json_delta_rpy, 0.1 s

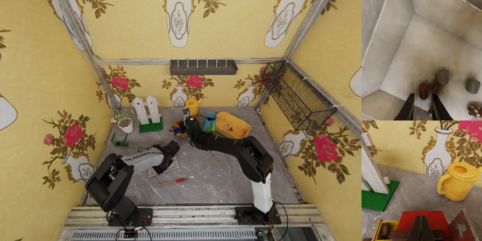R 488 42 154, 90 31 -32, 32 -95 0, 0. L 241 178 19, 17 19 -97, 71 -71 -1, 21. Camera -59 61 802, 64 0 -77, -1 -100 -1

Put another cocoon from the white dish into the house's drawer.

{"left": {"position": {"x": 0.4, "y": 0.4, "z": 0.1}}}
